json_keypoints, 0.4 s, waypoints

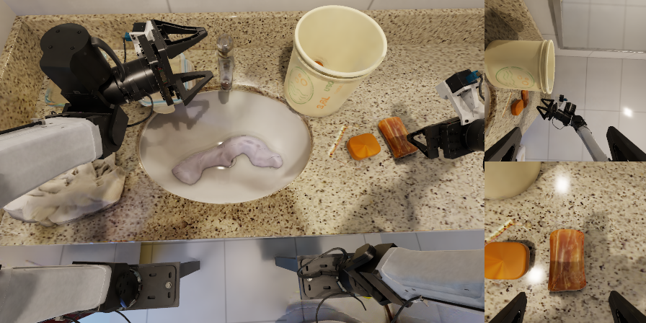R 279 -424 104, 51 11 -86, 27 -96 4, 82. L 374 49 236, 40 -92 -2, 5 0 100, 88. Camera 54 3 564, 35 -4 -94, -5 -100 2
{"right": {"points": [217.9, -436.7, 206.6, 264.9, -375.0, 101.9, 292.2, -472.8, 105.8]}, "left": {"points": [325.6, 158.9, 238.2, 376.3, 49.2, 290.2, 371.4, 49.0, 182.1]}}

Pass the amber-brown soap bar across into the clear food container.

{"right": {"points": [215.7, -436.3, 195.7, 259.2, -370.9, 91.6, 285.7, -469.5, 90.9]}, "left": {"points": [325.4, 158.9, 238.3, 376.3, 49.3, 290.3, 371.3, 49.0, 182.2]}}
